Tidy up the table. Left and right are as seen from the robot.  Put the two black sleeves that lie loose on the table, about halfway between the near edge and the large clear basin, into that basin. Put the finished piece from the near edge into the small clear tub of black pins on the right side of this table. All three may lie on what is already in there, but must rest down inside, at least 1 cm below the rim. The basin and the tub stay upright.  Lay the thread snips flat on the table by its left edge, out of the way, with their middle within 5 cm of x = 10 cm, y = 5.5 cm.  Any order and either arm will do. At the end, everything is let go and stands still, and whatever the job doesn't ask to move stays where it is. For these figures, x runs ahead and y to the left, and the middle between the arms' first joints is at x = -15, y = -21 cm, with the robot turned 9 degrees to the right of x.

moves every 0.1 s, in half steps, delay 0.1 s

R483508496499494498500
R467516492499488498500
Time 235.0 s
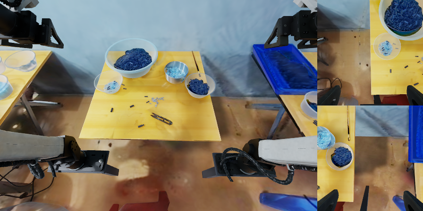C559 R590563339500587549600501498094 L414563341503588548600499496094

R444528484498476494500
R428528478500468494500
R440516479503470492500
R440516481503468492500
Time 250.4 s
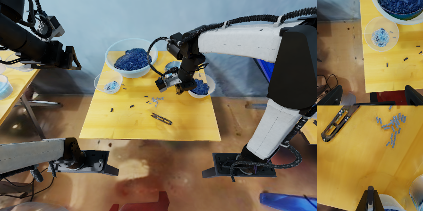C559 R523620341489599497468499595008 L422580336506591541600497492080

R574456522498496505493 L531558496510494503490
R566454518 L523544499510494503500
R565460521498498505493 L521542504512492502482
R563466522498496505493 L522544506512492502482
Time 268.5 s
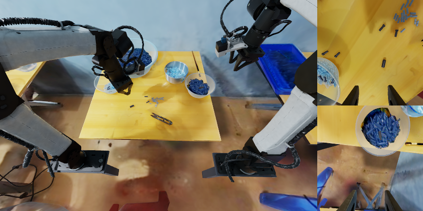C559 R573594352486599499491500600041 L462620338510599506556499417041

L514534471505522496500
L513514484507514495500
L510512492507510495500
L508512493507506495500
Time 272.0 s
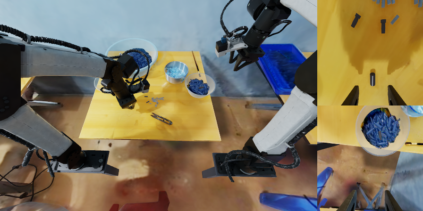C559 R573594352486599499491500600041 L465635333512599507546500411041

L503520501
L503518501
L501518502
L501516502
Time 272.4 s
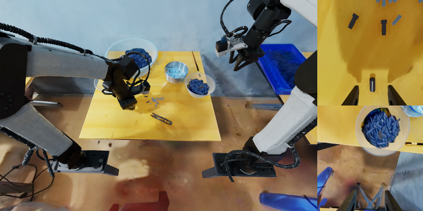C559 R573594352486599499491500600041 L465637333512599507546500411041

L501512502
L501508502
L501504502
L500504500
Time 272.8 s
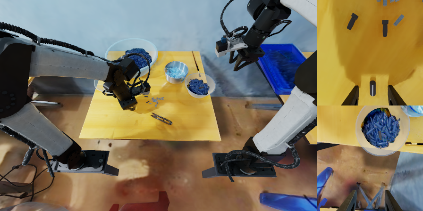C559 R573594352486599499491500600041 L465638333513599507546501411041

L500504500
L499504498
L500504500
L498504501
L498504501
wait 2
L498502501500496500460
L500502500500498500460
L500502500500498500481
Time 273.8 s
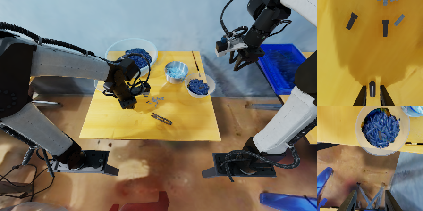C559 R573594352486599499491500600041 L466638333513599507547500411007

L498502501500498500493
L497502499500498500493
L497502499498498501493
L498484501
L497464503
L498422516503502501493
L499382529507504501493
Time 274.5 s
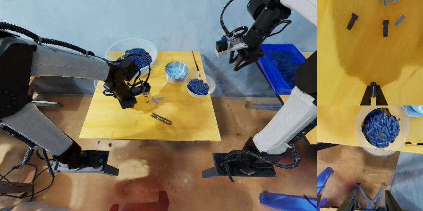C559 R573594352486599499491500600041 L466637333512599506547500412007

L497354551513508501493
L489344563517510504493
L474364580516512508493
L466386592515514511493
